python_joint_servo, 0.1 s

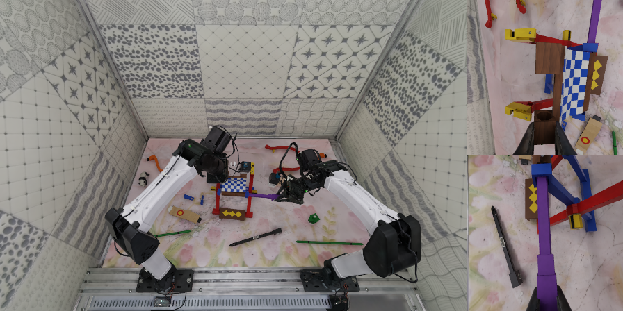R joints 18 83 70 -62 -34 -61, 256 -126 167, 2 59 -81, 99 -12 -6, 16. L joints -36 94 103 -73 0 59, 307 87 266, 36 -28 -89, -92 3 -38, 21. Camera -118 57 881, 64 -1 -77, 0 -100 0
right.servo_j([0.309, 1.456, 1.228, -1.087, -0.585, -1.059])
right.gripper.move(0.016)
left.servo_j([-0.631, 1.637, 1.805, -1.268, 0.002, 1.022])
left.gripper.move(0.021)

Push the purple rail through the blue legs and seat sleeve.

right.servo_j([0.355, 1.470, 1.241, -1.047, -0.571, -1.014])
right.gripper.move(0.000)
left.servo_j([-0.626, 1.617, 1.798, -1.283, 0.031, 1.080])
left.gripper.move(0.000)
